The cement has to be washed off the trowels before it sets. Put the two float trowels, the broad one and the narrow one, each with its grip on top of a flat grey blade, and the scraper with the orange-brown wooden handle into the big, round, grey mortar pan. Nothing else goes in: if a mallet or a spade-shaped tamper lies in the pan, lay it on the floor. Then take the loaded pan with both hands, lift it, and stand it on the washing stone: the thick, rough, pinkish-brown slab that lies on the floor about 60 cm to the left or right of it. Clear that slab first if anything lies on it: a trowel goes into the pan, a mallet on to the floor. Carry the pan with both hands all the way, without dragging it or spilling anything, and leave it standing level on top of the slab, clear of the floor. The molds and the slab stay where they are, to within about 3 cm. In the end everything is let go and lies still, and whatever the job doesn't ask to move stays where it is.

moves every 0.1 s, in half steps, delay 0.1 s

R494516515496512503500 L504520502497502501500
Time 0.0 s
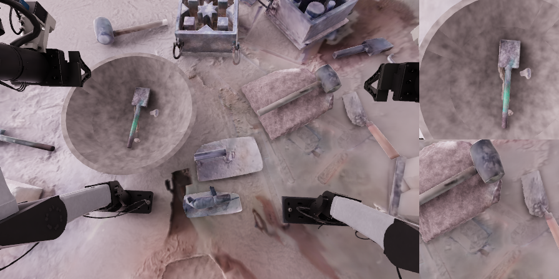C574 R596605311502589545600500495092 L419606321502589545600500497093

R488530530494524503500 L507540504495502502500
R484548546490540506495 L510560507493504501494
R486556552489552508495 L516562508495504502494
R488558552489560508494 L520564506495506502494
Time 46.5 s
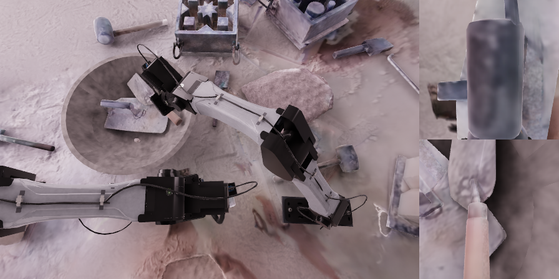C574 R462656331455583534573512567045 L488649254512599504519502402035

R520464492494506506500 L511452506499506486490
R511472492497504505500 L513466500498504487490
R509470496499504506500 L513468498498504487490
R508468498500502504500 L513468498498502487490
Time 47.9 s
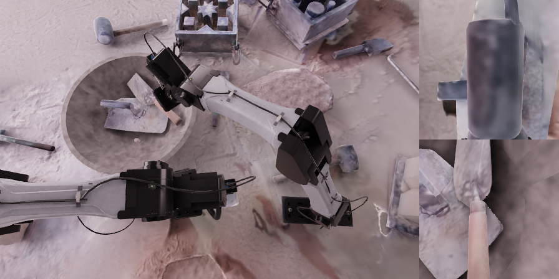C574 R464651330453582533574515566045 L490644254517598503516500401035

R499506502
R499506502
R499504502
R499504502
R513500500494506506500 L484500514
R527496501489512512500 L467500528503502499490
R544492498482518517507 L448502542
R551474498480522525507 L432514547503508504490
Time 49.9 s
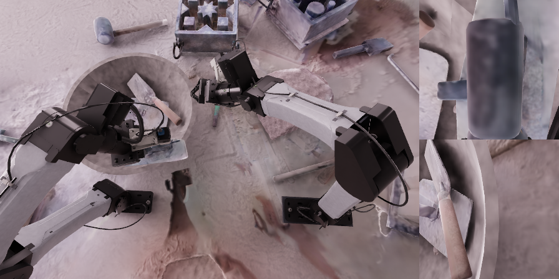C574 R493656331434569528574566513079 L451641287520597513518509402035

R498488490496500507500 L443524535493526501490
R498486492 L445518539495524497490
R499486493 L447512544499524497490
R501486494 L450508548503524495490
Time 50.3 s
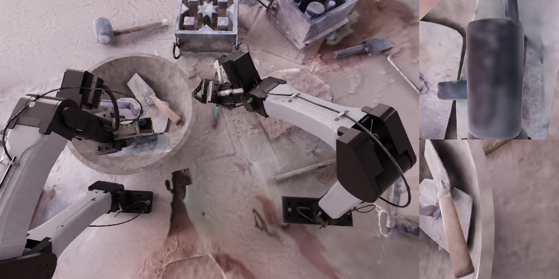C574 R493655330432569526573568511079 L439643294519598510514507401035

R500490496 L452518552503522495490
R499494497 L455528555503520495490
L463544553501518494490
L469554549501516494490
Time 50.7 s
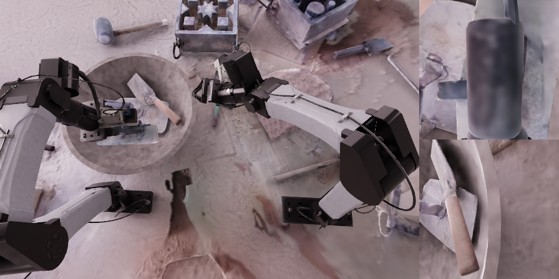C574 R493654330431568527572568512079 L428647304520597511508509401035

L484570539499514493490
L494582524497510494490
L504572500490506493490
L508570489487504491490
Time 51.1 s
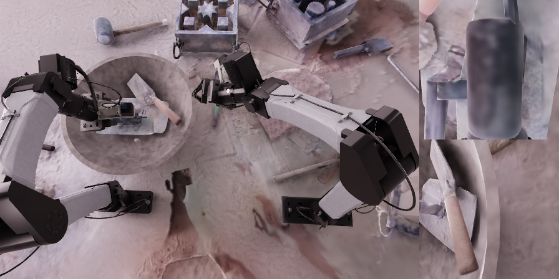C574 R493654330431568527572568512079 L426654311520597514504513401035

L510568490490502493490
L511572488489502492490
L512564482487502491490
L512556482489502492490
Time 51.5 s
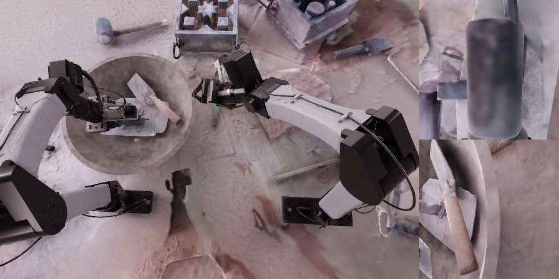C574 R493654330431568527572568512079 L425661312521597514503513401035

L512552482490502493490
L511548479490500493490
L512548477488500493490
L511546479488500493490
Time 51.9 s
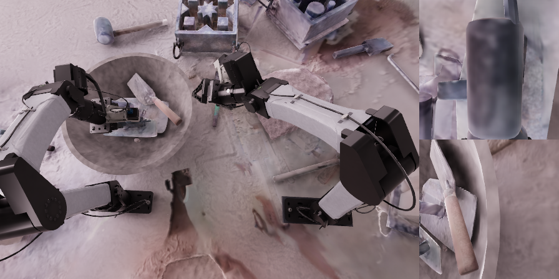C574 R493654330431568527572568512079 L425665312521597514503514401035

L511548479488500493490
L512546477489500492490
L513540475489500492490
L512534477490500493490
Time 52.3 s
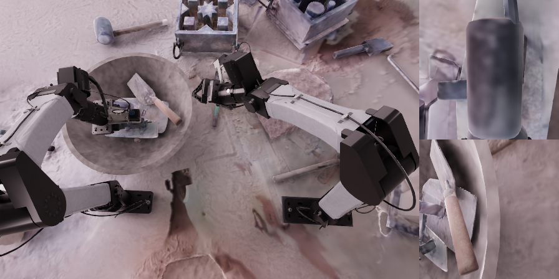C574 R493654330431568527572568512079 L425667312521597513503513401035

L511530479490500493490
L512528477490500493490
L512528477489500494490
L512528477489500494490
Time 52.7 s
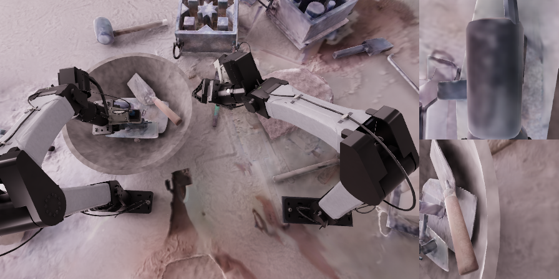C574 R493654330431568527572568512079 L426668312521597513503512401035

L509522482492500494490
L507512490496500495490
L504504497
hold
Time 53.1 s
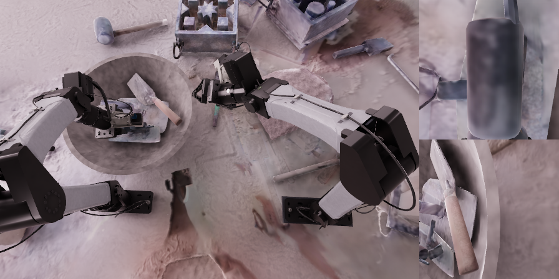C574 R493654330431568527572568512079 L427671310524597510503509400035

hold
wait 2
L500500500500500500522
L500500500500500500522
L500500500500500500519
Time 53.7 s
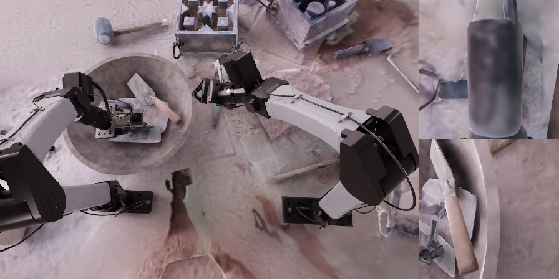C574 R493654330431568527572568512079 L427671310524597509503509400055

hold
hold
hold
L496478498
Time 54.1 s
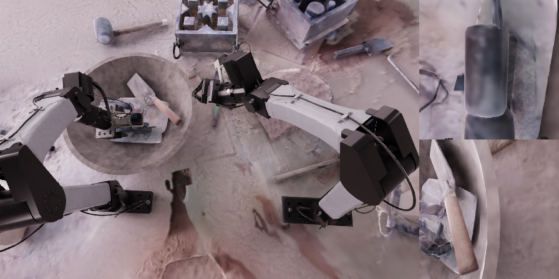C574 R493654330431568527572568512079 L427671310524597509503509400056

L493454496
L482412500500496500500
L475378514507494499500
L461392522512482495500
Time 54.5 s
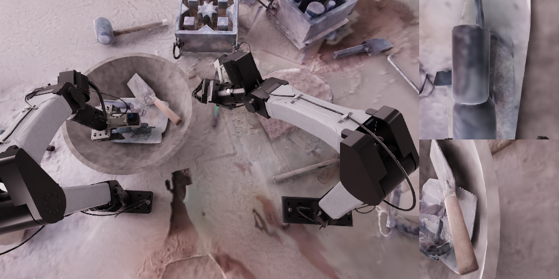C574 R493654330431568527572568512079 L425662306526597503507501400056

L457420518508472489500
L455448508501466485500
L457460509499462481500
L459470510497460480500
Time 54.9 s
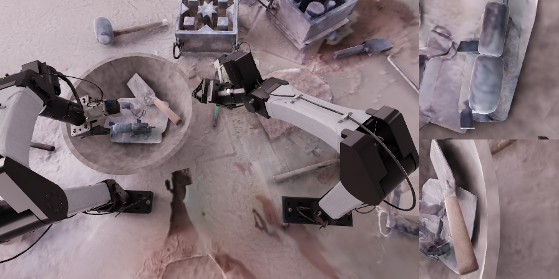C574 R493654330431568527572568512079 L417653307531595509525501403056

L460472508495458479500
L460474508495458479500
L457474509495456479500
L457476509493456478500
